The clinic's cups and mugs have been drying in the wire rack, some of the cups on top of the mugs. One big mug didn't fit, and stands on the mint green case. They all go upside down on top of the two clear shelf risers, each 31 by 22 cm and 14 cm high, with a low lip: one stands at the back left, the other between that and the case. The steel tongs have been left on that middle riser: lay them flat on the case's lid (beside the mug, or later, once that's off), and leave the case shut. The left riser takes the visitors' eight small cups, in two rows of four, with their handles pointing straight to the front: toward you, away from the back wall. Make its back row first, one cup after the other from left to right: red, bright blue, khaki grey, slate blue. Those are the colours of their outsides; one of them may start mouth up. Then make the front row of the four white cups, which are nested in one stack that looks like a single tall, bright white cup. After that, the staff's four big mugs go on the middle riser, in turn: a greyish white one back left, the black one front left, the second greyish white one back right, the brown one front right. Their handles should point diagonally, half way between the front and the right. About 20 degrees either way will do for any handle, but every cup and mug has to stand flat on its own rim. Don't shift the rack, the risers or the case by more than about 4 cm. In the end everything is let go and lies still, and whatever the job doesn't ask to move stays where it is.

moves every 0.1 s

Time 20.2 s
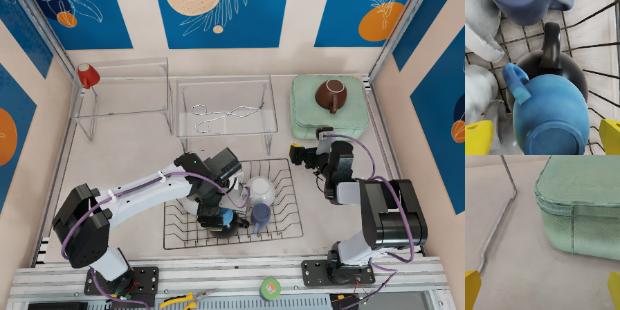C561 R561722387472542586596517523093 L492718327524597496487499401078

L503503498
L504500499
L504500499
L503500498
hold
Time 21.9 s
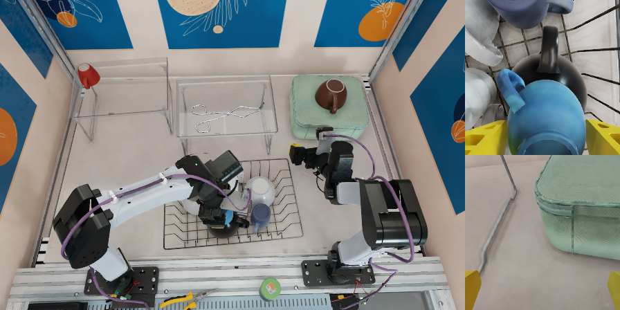C561 R561722387472542586596517523093 L493718326524597497487500401056

L494459498500497500490
L486446507500485501490
L480439516501473500490
L465443524501456501490
L453447532500443501490
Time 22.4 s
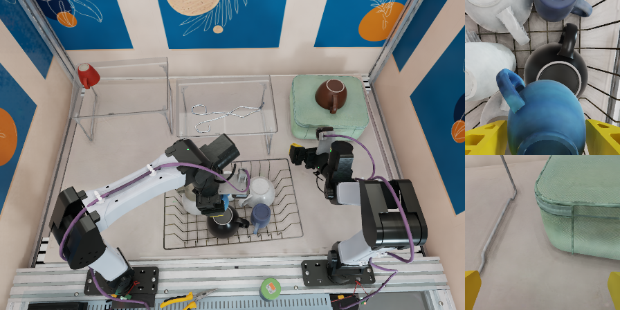C561 R561722387472542586596517523093 L489704332521598503514500401056

L446456534501436500490
L445462534502433499490
L443473530502432499490
L442479529503432499490
L442487529505432498490
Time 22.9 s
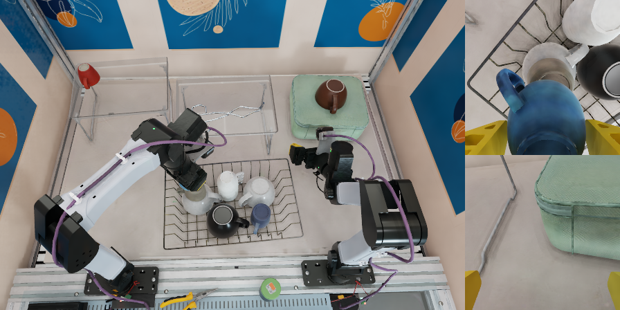C561 R561722387472542586596517523093 L468698346510598515583500444056

L443492528506432497490
L442499526508432497490
L442504525509432497490
L443514528511432498490
L444522531512433499490
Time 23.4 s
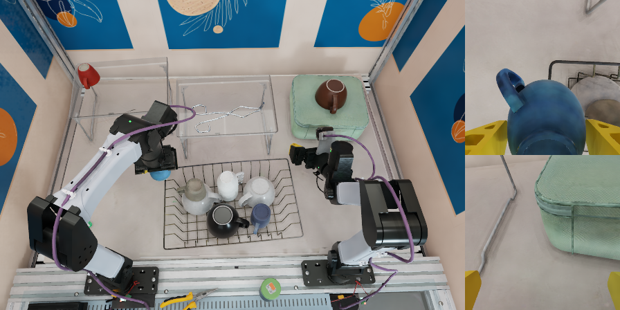C561 R561722387472542586596517523093 L446703354493598518597503525056

L445533531514435499490
L445541531514438499490
L455552525512451501490
L463556521511463502490
L480548513508480502490
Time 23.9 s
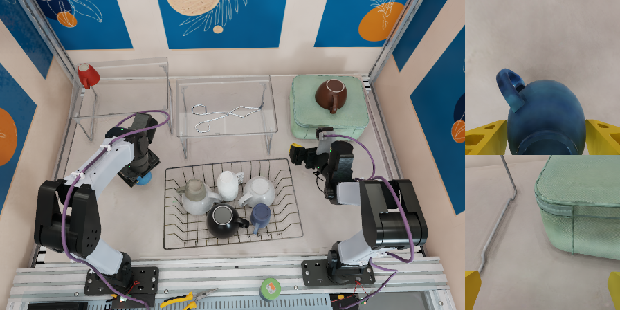C561 R561722387472542586596517523093 L428725358479597514563502578056

L490539509505491502490
L494525508505497502490
L494519506504498502490
L498509504503500500490
L502502503501500498490
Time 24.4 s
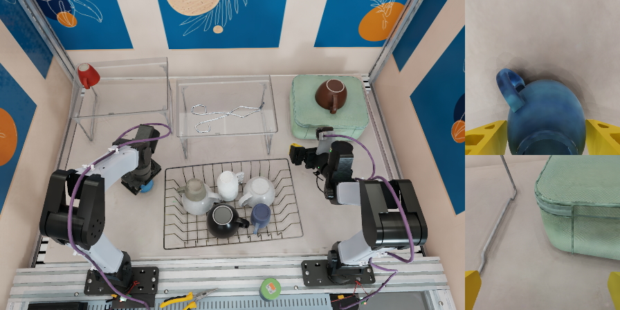C561 R561722387472542586596517523093 L428735358479597514560502580056

L502498503
L502498503
L501498503
L501498503
L501497503
L502498503
L502498503
L501498503
L502498503
L501498503
L501498503
L501498503
L501498503
L500498502
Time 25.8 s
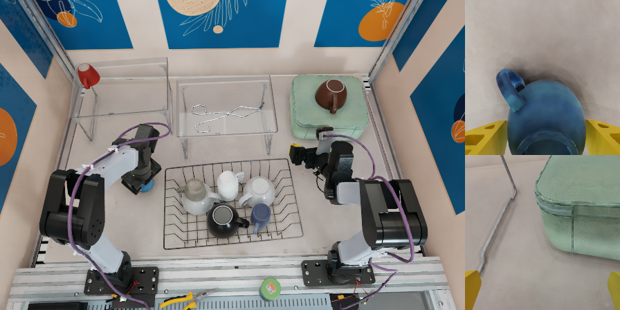C561 R561722387472542586596517523093 L428735358480597514560501580056

L500498502
hold
hold
hold
hold
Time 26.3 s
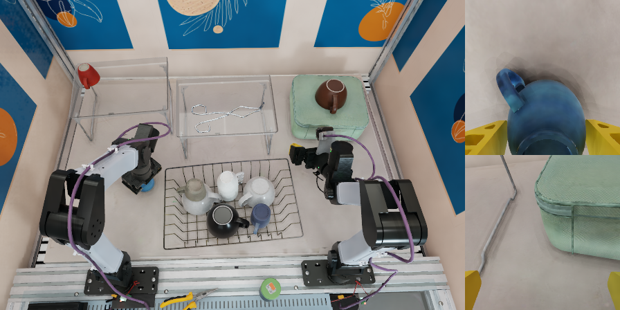C561 R561722387472542586596517523093 L429735359481597514560500580056

L498499501501501501522
L498499500501500501522
L498499500501500501519
L498499499
L498499499
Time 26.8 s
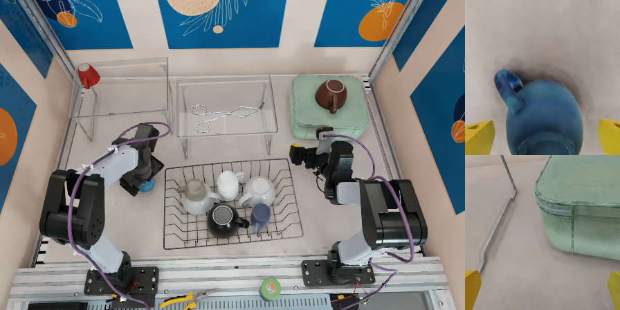C561 R561722387472542586596517523093 L429735359481597515560499580076

L498499499
L496479490498500504512
L494459481496500506512
L496449481496502505507
L498449482496504504500
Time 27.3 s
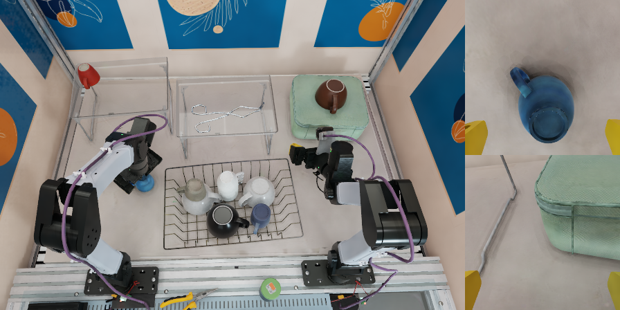C561 R561722387472542586596517523093 L428724359480596517560498580088

L503472482489516498500
L506492482482528493500
L508503484480541487500
L510508486480549482500
L511510488484554478500
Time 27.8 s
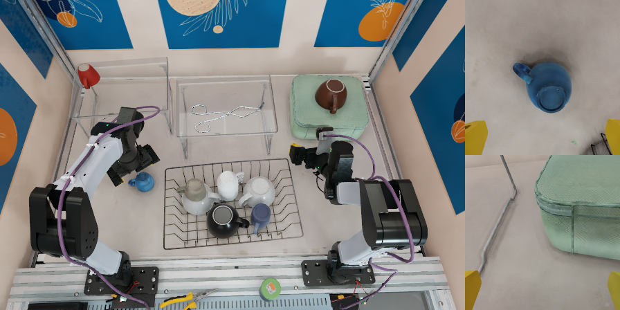C561 R561722387472542586596517523093 L428718358494599511584499554088

L514509489488556475500
L514506491495555473500
L515503494500555471500
L516505491505553469500
L517507488509552468500
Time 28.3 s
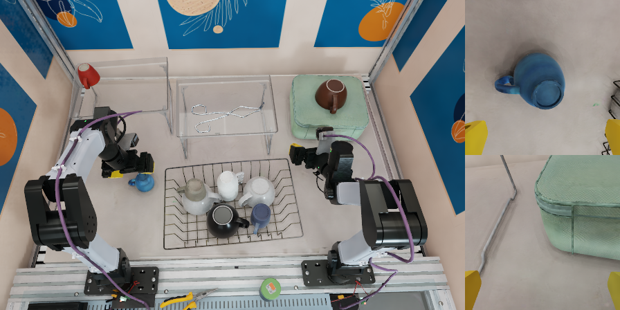C561 R561722387472542586596517523093 L426720358525597505597476497088

L518507490516550468500
L518507491522548468500
L517507492527545470500
L516505496532541470500
L515502499538537473500
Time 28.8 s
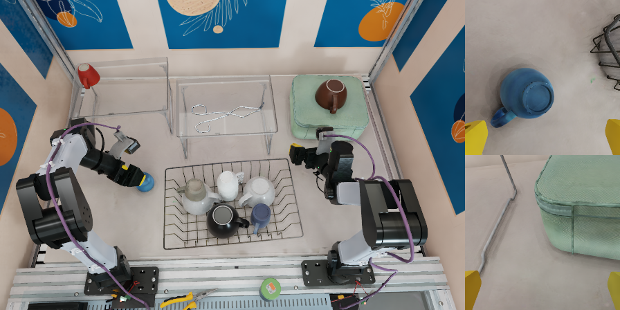C561 R561722387472542586596517523093 L426721357554583511571461441088

L514500501542534474500
L513500501545530477500
L511499503547526479500
L510504503542519483500
L509507504537513486500
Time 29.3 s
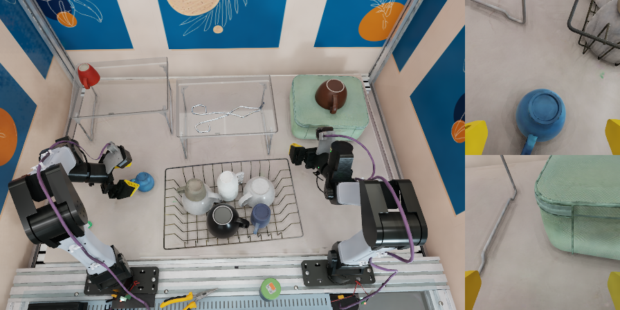C561 R561722387472542586596517523093 L425723358572563528542491410088

L514518507523507490500
L518529511511502493500
L519530508503501494500
L519528502498501495500
L515518498497500494500
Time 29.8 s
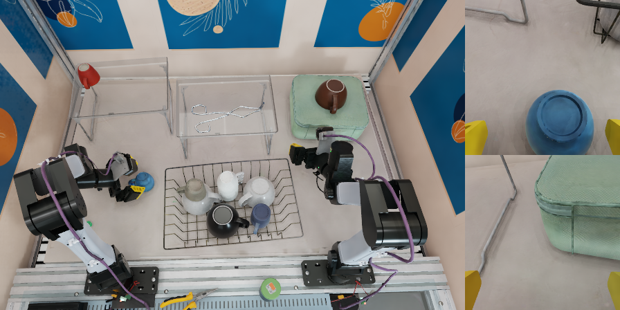C561 R561722387472542586596517523093 L427732361573559534538506408088

L512511495496499493500
L511508493495499493500
L511507492494500493500
L512507490494500492500
L512507489494500492500
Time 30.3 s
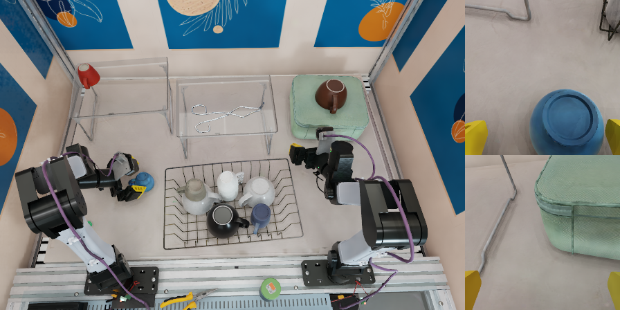C561 R561722387472542586596517523093 L427734361573559534538506408088

L512504491495500493500
L509500495497500494500
L505497499499500496500
L502497500500500497500
L501498500
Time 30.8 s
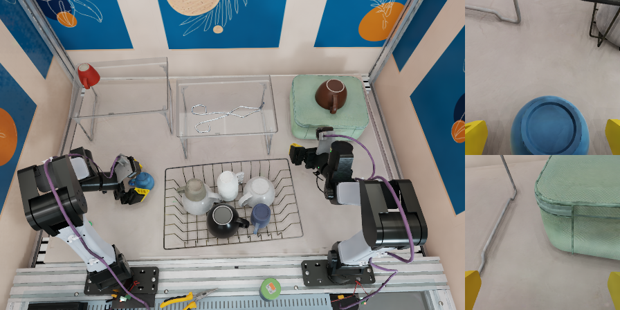C561 R561722387472542586596517523093 L430735360576556532538501408088

hold
hold
hold
hold
L499500499499500500460
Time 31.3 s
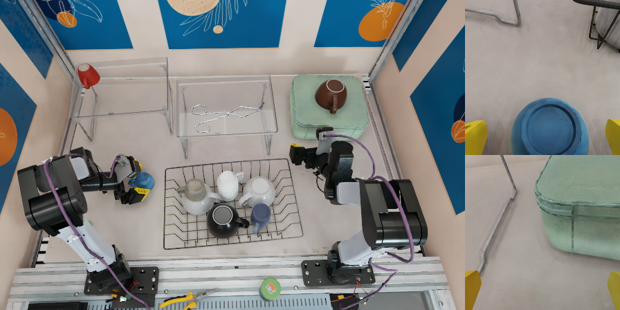C561 R561722387472542586596517523093 L430735360577556532538501408079

L500500499499500500460
L500500499500500500460
L500500500500500501460
L499500500500500501460
L499500500500500501460
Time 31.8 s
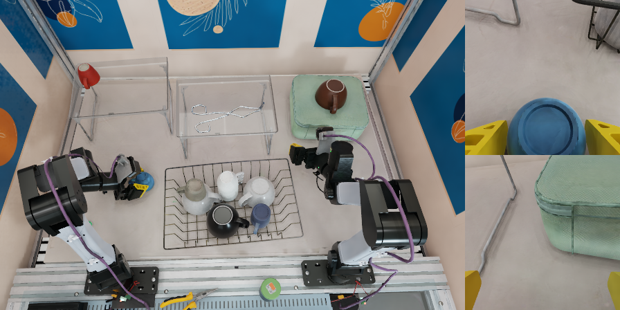C561 R561722387472542586596517523093 L430735360577556532538500408057

L500496499499500499490
L501492498
L499475500496498501490
L496458505496496504490
L487437518494491510490
L480424527492486514490
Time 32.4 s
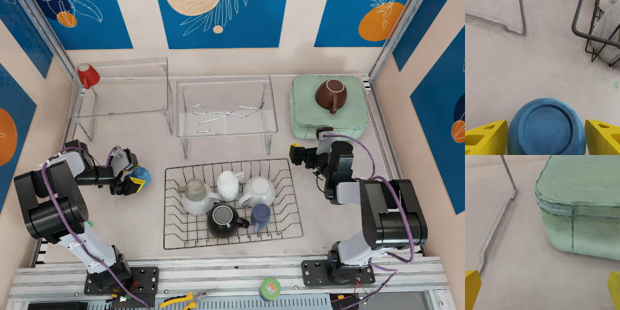C561 R561722387472542586596517523093 L428724362573560532543496410057

L475421537491480518490
L471425540489475519490
L466437548489469519490
L460445556490464519490
L457449564495459517490
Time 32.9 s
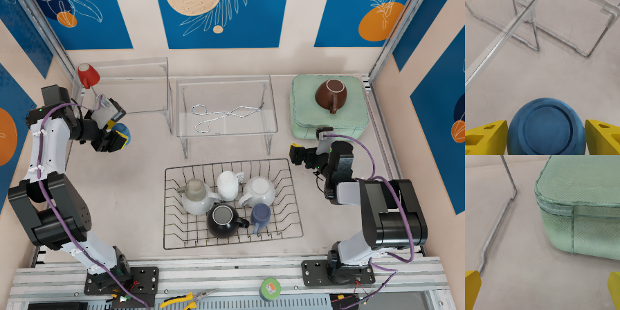C561 R561722387472542586596517523093 L418695382547576545567503426057

L454453571499456516490
L452450577507452513490
L450442585516449511490
L450441589523446506490
L450439594529443504490
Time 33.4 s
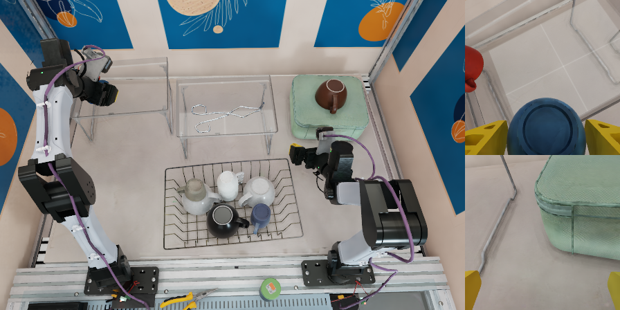C561 R561722387472542586596517523093 L405680410509578562594514469057

L453443594535441498490
L455444592541439494490
L462454581543444490490
L467458572545449489490
L476481553537462492490
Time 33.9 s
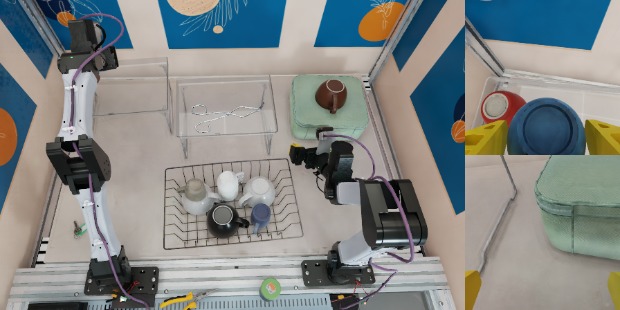C561 R561722387472542586596517523093 L397679439473560575596506529057

L483498540529473496490
L484485521525482500490
L483468509525488503490
L483463506523490504490
L486457505522492504490
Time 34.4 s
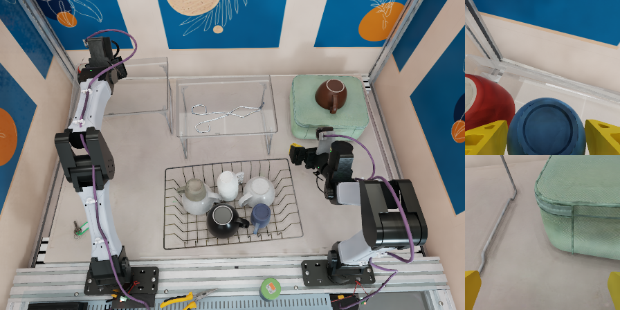C561 R561722387472542586596517523093 L396697443466560573591502540057

L488442507524493505490
L489438507525493505490
L498468505514497502490
L507500504503501499490
L506499504
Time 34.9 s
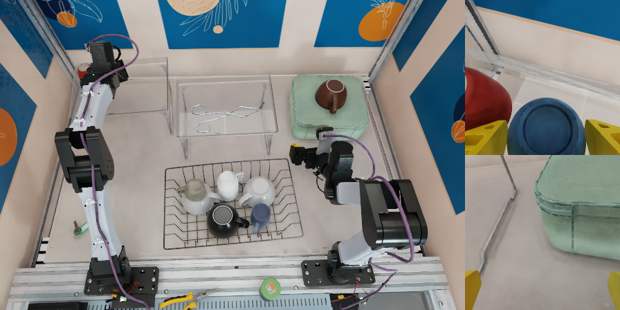C561 R561722387472542586596517523093 L396699443466558574591501541057

L501497503
L501497503
L501497503
L501497503
L501497503
L501497503
L501497503
L501497503
L500497503
L500497502
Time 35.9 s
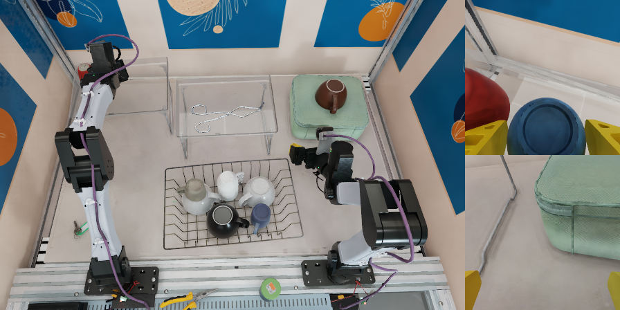C561 R561722387472542586596517523093 L396699443467558574591500541057

L500497502
L500497501
L499497501
L499497501
L499497500
L499497501
L500497501
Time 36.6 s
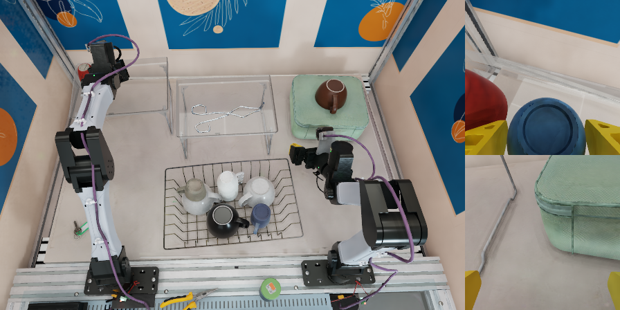C561 R561722387472542586596517523093 L396699444467558575592500540057

L499497501
L498497500
L497497500
L497497500
L497497500
L498497500
L498497500
L498497500501500501514
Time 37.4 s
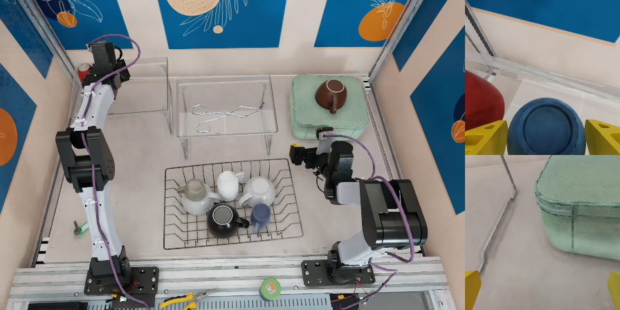C561 R561722387472542586596517523093 L397699444467557575592500540057

L497498501502500501509
L498496500502500501508
L499494499
L503477490
L506460481501499501500
